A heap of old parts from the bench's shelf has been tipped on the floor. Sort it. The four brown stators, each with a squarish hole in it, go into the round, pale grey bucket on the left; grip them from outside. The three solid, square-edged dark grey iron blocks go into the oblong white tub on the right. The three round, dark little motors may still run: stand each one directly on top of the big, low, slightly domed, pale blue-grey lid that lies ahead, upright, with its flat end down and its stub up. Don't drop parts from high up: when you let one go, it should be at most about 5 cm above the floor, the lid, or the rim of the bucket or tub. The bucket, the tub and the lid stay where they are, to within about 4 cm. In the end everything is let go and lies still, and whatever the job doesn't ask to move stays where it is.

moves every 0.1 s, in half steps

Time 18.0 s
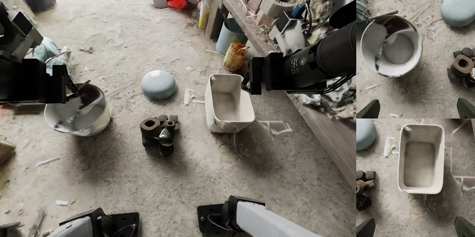C561 R554564308497590544600501504092 L437564300500589545600498505092

L523512501498500499460
L545524501497500501460
L577538503497498501482
L596542503499494502500
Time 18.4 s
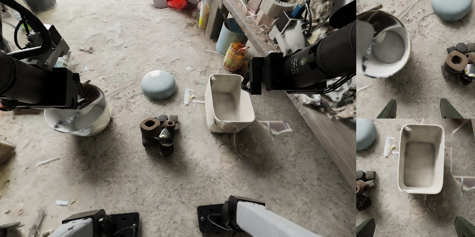C561 R554564308497590544600501504092 L447570301503591541600497500053

L614552501497490501500
L619560501496484502500
L622566504496480502500
L620566507496478502500
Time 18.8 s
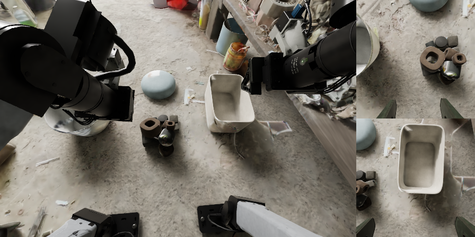C561 R554564308497590544600501504092 L471581300503593538600498497053

L622572511495478504500
L624574512495478504500
L613574514496480502500
L600574515499480502500
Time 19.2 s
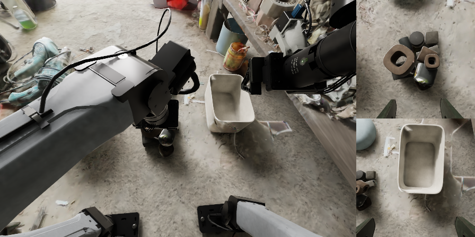C561 R554564308497590544600501504092 L493594301500595533600500500053

L561570521501484503500
L530568524502486501500
L505542518502490501500
L498520511502494504500
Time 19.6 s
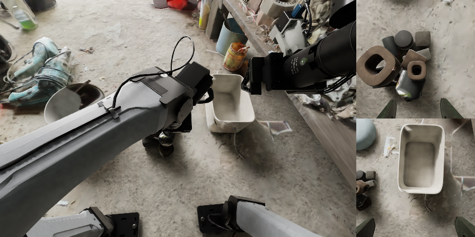C561 R554564308497590544600501504092 L499604303499595531600500504053

L497504508
L497502508
L497502508
L497502508
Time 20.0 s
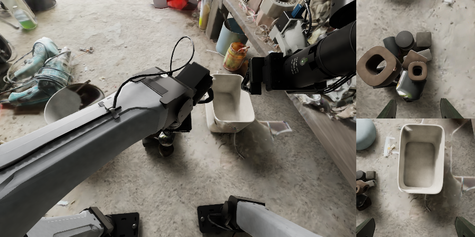C561 R554564308497590544600501504092 L499604303498595532600500505053

L497502508
L498502506
hold
hold
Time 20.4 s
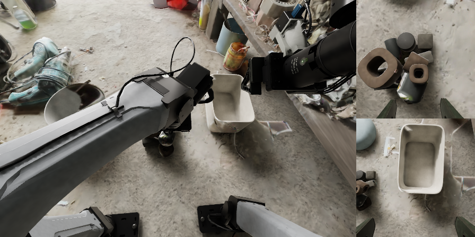C561 R554564308497590544600501504092 L499604304497594533600502506053

hold
hold
L502520508501502498500
L502540516499506497500
L497556512496506502500
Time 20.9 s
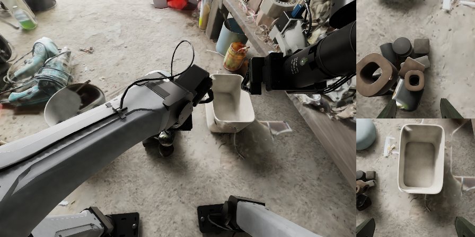C561 R554564308497590544600501504092 L500608307498593536600499506053

L493560510493506503500
L496550507494506501500
L495540504494506501500
L498534503494506501500
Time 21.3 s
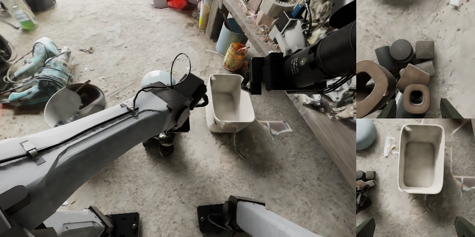C561 R554564308497590544600501504092 L499615309497594535600501506053

L498532503496506499500
L497524501496504499500
L498514496494504501500
L501506496496504499460
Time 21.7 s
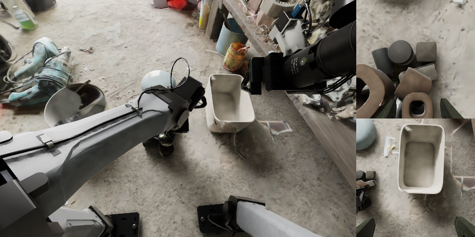C561 R554564308497590544600501504092 L499618310497594535600501505042

L501504496496504499460
L499504497497504498469
L501502496497504498470
L501504496496504499470
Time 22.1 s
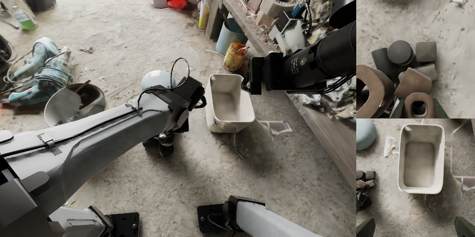C561 R554564308497590544600501504092 L499618310497594534600501505032

L501490496
L501478496
L501450498
L503424502
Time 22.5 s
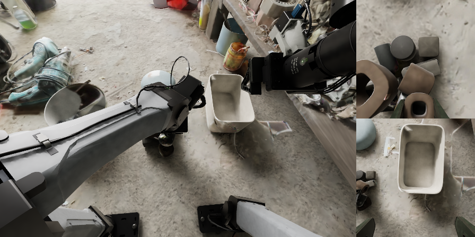C561 R554564308497590544600501504092 L498617307495595529600504503032

L510410511506500494490
L514402519513500492490
L511420519513500492490
L511440517513500492490
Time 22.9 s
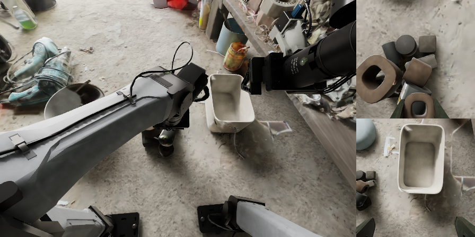C561 R554564308497590544600501504092 L498609307495596528600504503032

L507452514513500492490
L507456512512498493490
L506456513512498493490
L506456513512498493490
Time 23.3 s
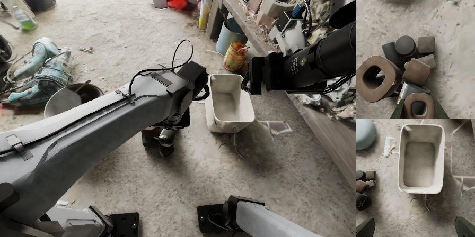C561 R554564308497590544600501504092 L499608308496596529600503503032

L505462511512498493490
L503472507509498497490
L499488504
L498498503
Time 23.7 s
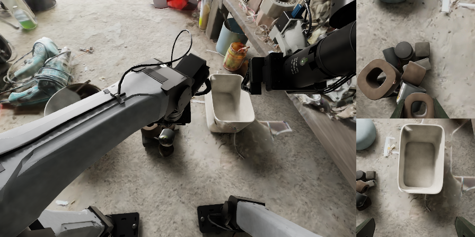C561 R554564308497590544600501504092 L499604309499595533600500503032

hold
hold
hold
hold
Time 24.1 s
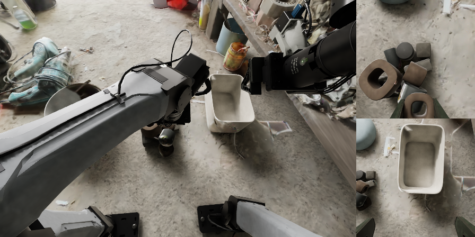C561 R554564308497590544600501504092 L499604309498594533600501503032

hold
hold
L476504503500502500490
L450504508
L408494516503508499490
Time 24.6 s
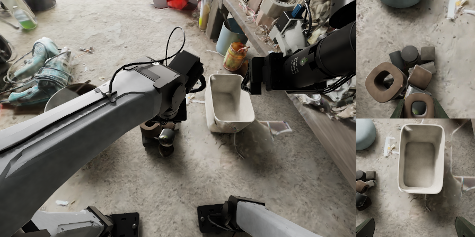C561 R554564308497590544600501504092 L494602311498594535600500506032

L381488517504516501490
L363482520503524502490
L358480519503530502490
L358484524505534503490
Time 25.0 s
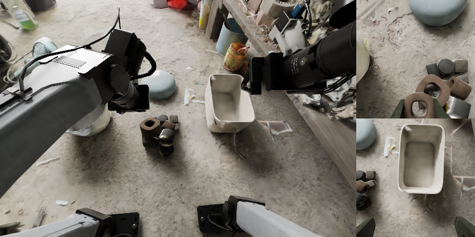C561 R554564308497590544600501504092 L468596317498591541600500506032

L361488526506538502490
L363506527503542502490
L364520533503544499490
L367526539504544498490
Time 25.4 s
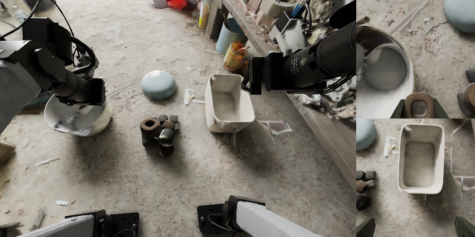C561 R554564308497590544600501504092 L435596322499591542600502498032

L368528545508544496490
L389562537509544494490
L408598531510544492490
L460638517507540490490
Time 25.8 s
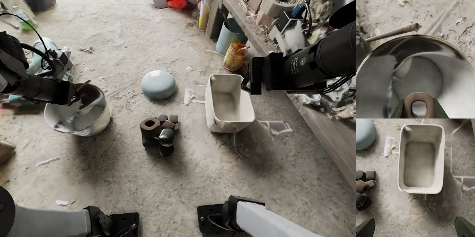C561 R554564308497590544600501504092 L415604327502588547599504489032

L500668500502532489490
L530666484495524485490
L535646483494518484490
L533610486495514485490
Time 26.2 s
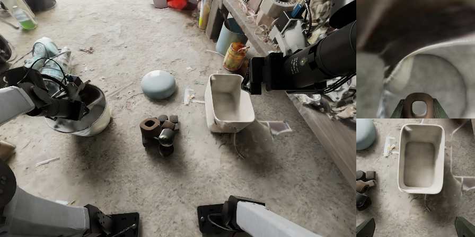C561 R554564308497590544600501504092 L413627327506588548598503481032

L530584486496512488490
L530556486496510488514
L528540487498510489513
L525532490498510489511
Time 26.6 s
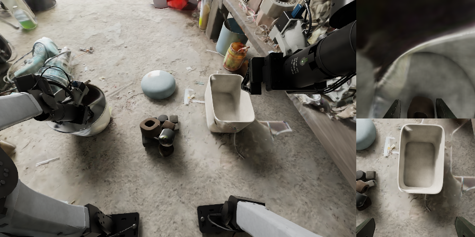C561 R554564308497590544600501504092 L414631327507588548598503480043

L526532486496510488500
L527534484496510488500
L526534486496508488500
L520500492498506492500
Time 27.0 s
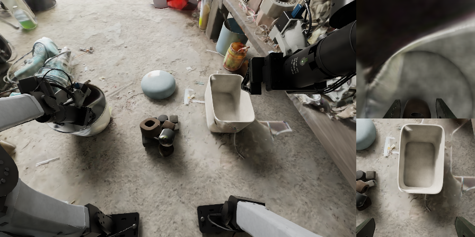C561 R554564308497590544600501504092 L416633327510588547598500478043

L509460501502504497500
L504418505
L497380515511502502500
L495336526510506507500
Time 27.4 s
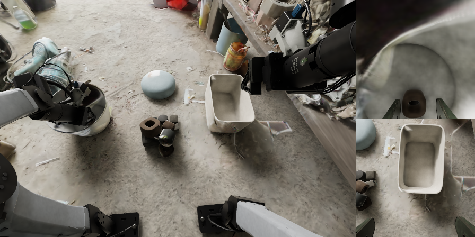C561 R554564308497590544600501504092 L418627323515590541597494477043

L498316525506510506500
L526324519494518506540
L557340511485526505540
L600380501480530506523
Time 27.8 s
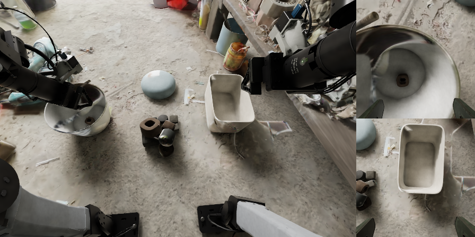C561 R554564308497590544600501504092 L426600323522593529594488468084

L621420494477530506506
L637464480469528504500
L641482478467524502500
L641498475467520502500
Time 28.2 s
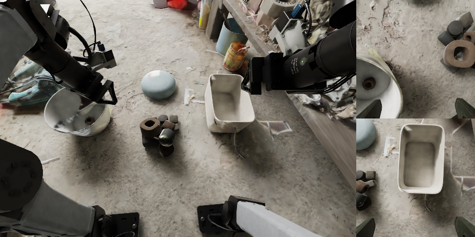C561 R554564308497590544600501504092 L451593319527596506585479451088

L643508475467518502500
L625536477470516502500
L607558482472514503500
L567566482479506503500
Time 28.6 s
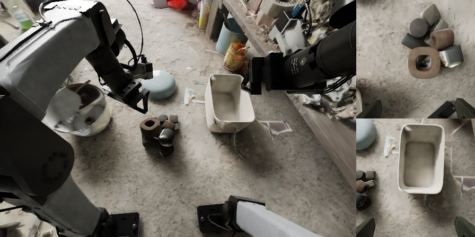C561 R554564308497590544600501504092 L473600314526596486577471443088

L542570480484502502500
L517544485490496501500
L505520492494496501500
L505506496
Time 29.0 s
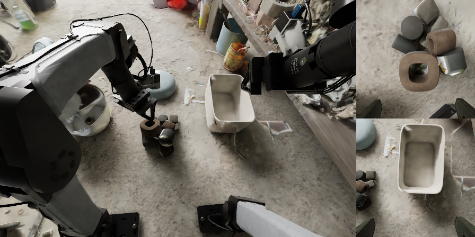C561 R554564308497590544600501504092 L476607313525595482577469444088

L505504496
L505504496
L505502496
L504500498
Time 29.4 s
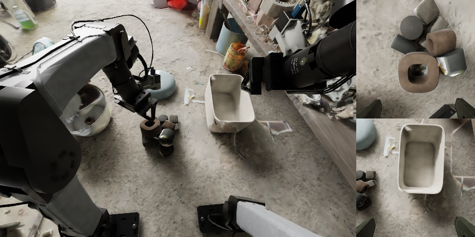C561 R554564308497590544600501504092 L476607312525595481577469445088

hold
hold
hold
L508520496
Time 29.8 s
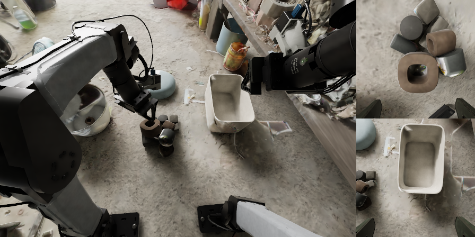C561 R554564308497590544600501504092 L477608312525595482578469445088

L513542492
L514554485
L515550484
L510538488
